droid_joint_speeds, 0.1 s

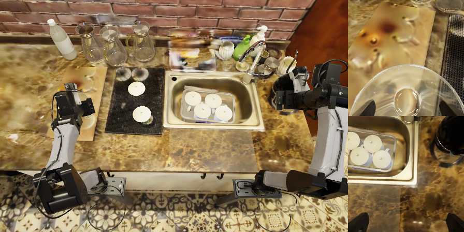R joints -13 76 98 -84 -5 -12, 275 -394 306, 48 0 -88, 1 -100 1, 92. L joints 17 66 44 -19 1 0, 330 452 158, 72 21 -67, 27 -96 0, 76. Camera -140 47 964, 46 -2 -89, 1 -100 2

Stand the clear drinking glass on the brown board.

[0.00, 0.00, 0.00, 0.00, 0.00, 0.00, 0.00, 0.55, 0.30, 0.17, 0.07, -0.05, -0.04, 0.41]
